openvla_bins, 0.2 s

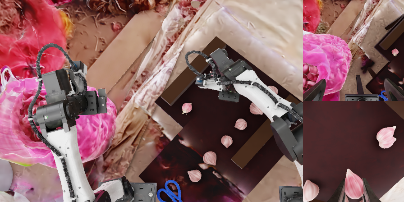R 270 -36 1238, 13 17 98, 19 -97 15, 25. L -184 -9 1046, 17 -17 97, 98 -3 -18, 94. Camera 1280, -19 -25 -95

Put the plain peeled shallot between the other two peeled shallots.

107 123 134 126 129 128 57 128 128 128 128 128 128 255
